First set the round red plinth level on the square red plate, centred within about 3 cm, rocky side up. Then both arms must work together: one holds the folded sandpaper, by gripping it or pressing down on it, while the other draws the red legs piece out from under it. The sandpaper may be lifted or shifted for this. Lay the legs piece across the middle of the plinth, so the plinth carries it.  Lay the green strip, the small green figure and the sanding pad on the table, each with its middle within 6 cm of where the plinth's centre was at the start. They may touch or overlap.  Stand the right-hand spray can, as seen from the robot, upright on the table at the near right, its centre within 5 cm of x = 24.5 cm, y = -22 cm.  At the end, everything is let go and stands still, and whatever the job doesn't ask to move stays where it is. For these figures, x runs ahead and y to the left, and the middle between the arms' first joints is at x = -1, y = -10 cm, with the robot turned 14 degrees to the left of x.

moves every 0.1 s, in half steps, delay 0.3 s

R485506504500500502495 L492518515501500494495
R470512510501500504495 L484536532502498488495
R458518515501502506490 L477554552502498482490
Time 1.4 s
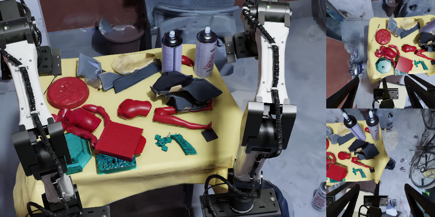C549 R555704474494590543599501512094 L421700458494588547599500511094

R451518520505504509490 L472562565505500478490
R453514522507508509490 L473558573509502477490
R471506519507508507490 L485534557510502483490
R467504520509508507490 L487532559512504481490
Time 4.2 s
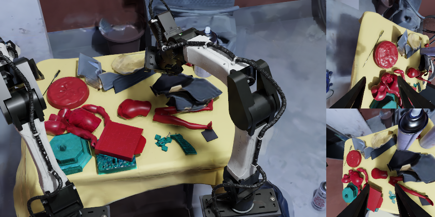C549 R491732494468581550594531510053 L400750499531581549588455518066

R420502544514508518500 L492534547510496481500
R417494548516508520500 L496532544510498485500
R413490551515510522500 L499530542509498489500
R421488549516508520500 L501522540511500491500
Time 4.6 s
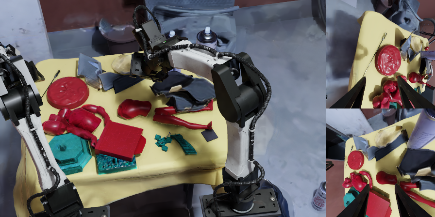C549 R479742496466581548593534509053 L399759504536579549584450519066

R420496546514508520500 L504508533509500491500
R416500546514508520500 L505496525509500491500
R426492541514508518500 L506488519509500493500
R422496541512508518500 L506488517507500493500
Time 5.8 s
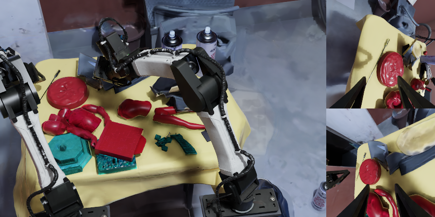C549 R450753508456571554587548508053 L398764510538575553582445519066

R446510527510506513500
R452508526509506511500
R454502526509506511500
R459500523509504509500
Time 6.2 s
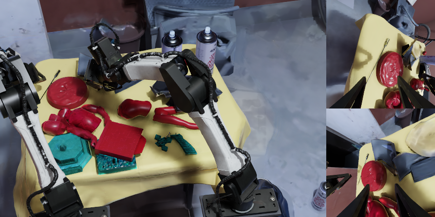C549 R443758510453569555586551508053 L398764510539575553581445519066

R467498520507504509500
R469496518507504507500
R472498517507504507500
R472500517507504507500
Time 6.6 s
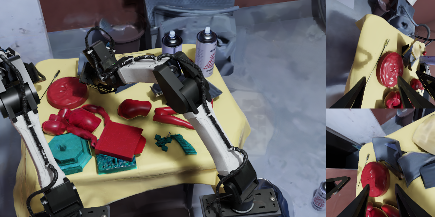C549 R438762512453568556585553508053 L398764510539575553581445519066

R474502515507504507500
R474504515507504507500
R476498515507504507500
R478490515507504507500
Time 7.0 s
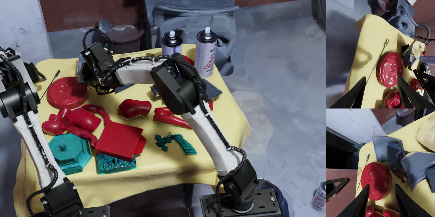C549 R436764513452567557584553508053 L398764510539575553581445519066

R480486514507504507500
R482484514507504507500
R484488512507504505500
R484488512507504505500
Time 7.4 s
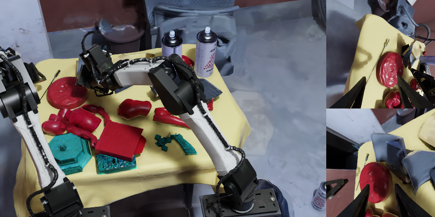C549 R435765513452567557584553508053 L398764510539575553581445519066

R487490508505502505500
R491494505
R498498504
hold
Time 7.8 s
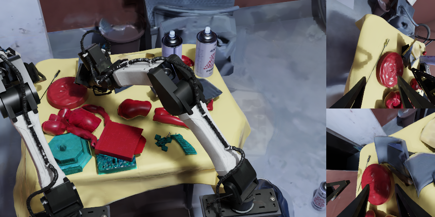C549 R434764514452565558584554508053 L398764510539575553581445519066

hold
hold
hold
R501520496 L500504498
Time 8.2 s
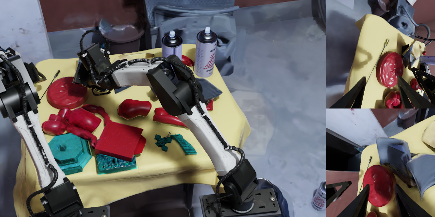C549 R433764515452564559583555509053 L398764510539575553581445519066

R499538494 L500506498
R501550492 L502510498
R503562488 L502514496
R502558486 L504518497
R498548488 L504520497
R491534489 L504520497
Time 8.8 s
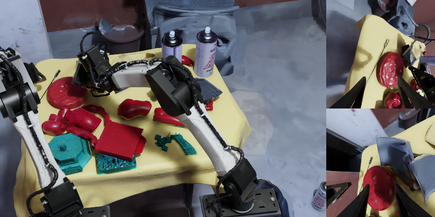C549 R432767515450562560582556509053 L398765510539575554581445518066

R483522488 L506522497
R477512491 L504522499
R473502493 L504522499
R473506489 L504520501
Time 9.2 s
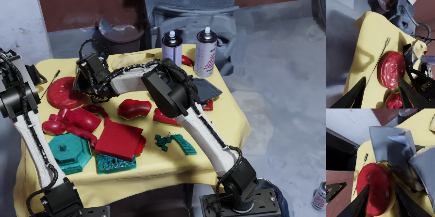C549 R431773514451564560583555509053 L399767510539575554581445518066

R474510485495500495500 L504522499
R480516483493500493500 L502522496
R486520482493500493500 L502522496
R496524481491498491500 L502526496
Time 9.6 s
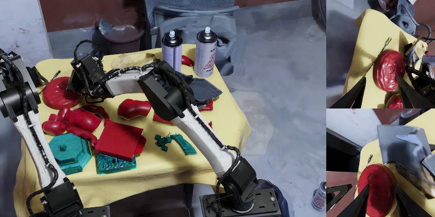C549 R425771515450561562581557510053 L399768510539575554582445518066

R504528482491498491500 L502530496
R510530485491498489500 L504532497
R512530485491498491500 L504534497
R510530485491498491500 L504532499
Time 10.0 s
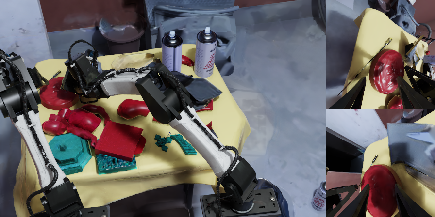C549 R422769515449560562581558510053 L399769510538575554582445518066

R510530485491498491500 L504532499
R510530485491498491500 L502526496
R510528485491498491500 L502520496
R510528485491498491500 L501516496
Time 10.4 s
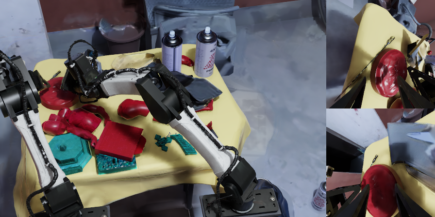C549 R422769515449560562581558510053 L400772510539575554582445518066

R510526487491498491500 L500514498
R510524487493498493500 L501514496
R507524489493498493500 L502514496
R507524489493498493500 L501512496
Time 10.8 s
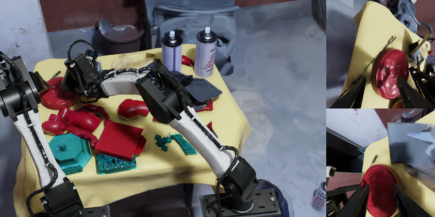C549 R422769515450560562581558510052 L400773510538575554582445518066

R507522489495500493500 L502510496
R507522491495500493500 L500506498
R509522491495500493500
R507522491495500493500
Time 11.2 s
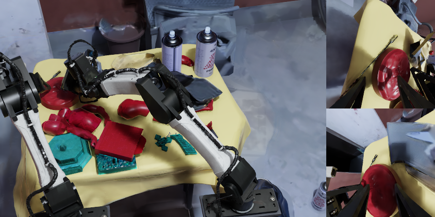C549 R422769515450560562581557510052 L400775510539575554581445518066

R507520491495500493500
R507520491495500493500
R507520491495500495500
R507520491495500495500
R507520491495500495500
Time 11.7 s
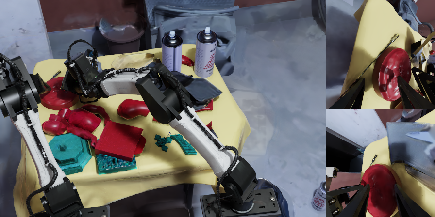C549 R423770515450561562581557510052 L400775509539575553581445519066

R507520491495500495500
R507520493497500496500
R507520493497500496500
R507520493495500495500
R507520493495500495500
R507518493497500496500
R503520492497500496500 L500498502
R499520492495500495500 L499498504
R495518491497500496500 L499498504
R493520491497500496500 L499498504
R491518493 L499496504
R491516495 L499496506
R491516495 L499496506
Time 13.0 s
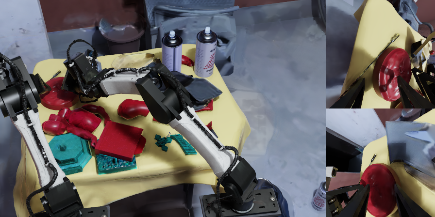C549 R423770514452562561583556509052 L400776509539575553581445519066

R491516495 L499496506
R491516495 L499494504
R491516495 L498494504
R491516495 L498496502
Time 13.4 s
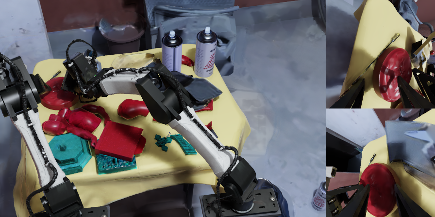C549 R423770514452563561583555508052 L400776509539575553581445519066

R491514495 L498496502
R491516495
R490514497
R491514495
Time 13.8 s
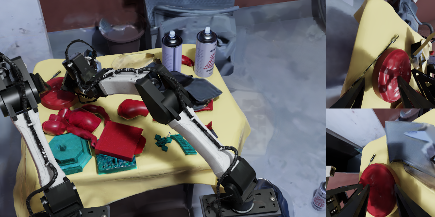C549 R423770514453563562583554508052 L400775510539575553581445519066

R491514495
R491514495
R487514494
R483516494
R481514494
R477514493
R479514493497496506500
